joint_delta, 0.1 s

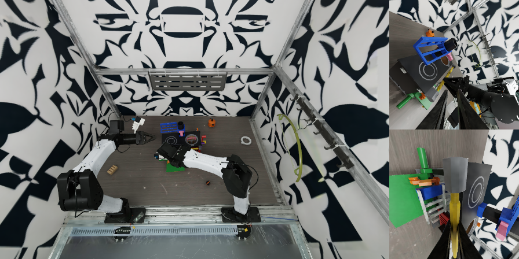R joints 60 107 85 -37 34 -45, 309 47 159, 70 8 -71, 71 7 70, 12. L joints 4 84 64 -33 71 -6, 330 165 260, 26 -93 -26, -47 -36 81, 21. Camera -129 -46 891, 63 -2 -77, -1 -100 1

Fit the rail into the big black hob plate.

R497495497488504495488 L500500500500500500501
